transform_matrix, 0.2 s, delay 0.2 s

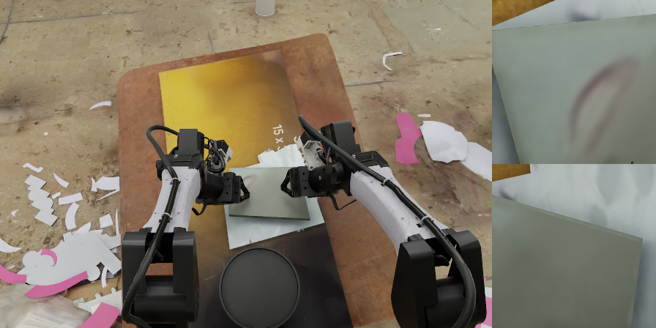R 457 -76 281, 36 41 -84, 20 -91 -36, 59. L 459 68 254, 20 -56 -80, -25 -82 51, 56. Camera 21 76 1038, 56 -4 -83, -8 -100 0
right matrix: 0.911 0.196 0.364 0.457 0.031 -0.911 0.412 -0.076 0.412 -0.364 -0.835 0.281; gripper: 0.059
left matrix: 0.947 -0.252 0.200 0.459 -0.100 -0.822 -0.560 0.068 0.305 0.510 -0.804 0.254; gripper: 0.056

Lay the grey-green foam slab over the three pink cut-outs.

right matrix: 0.924 0.253 0.288 0.446 0.068 -0.847 0.527 -0.047 0.377 -0.467 -0.800 0.266
left matrix: 0.939 -0.299 0.168 0.455 -0.129 -0.762 -0.634 0.040 0.317 0.574 -0.755 0.268; gripper: 0.055
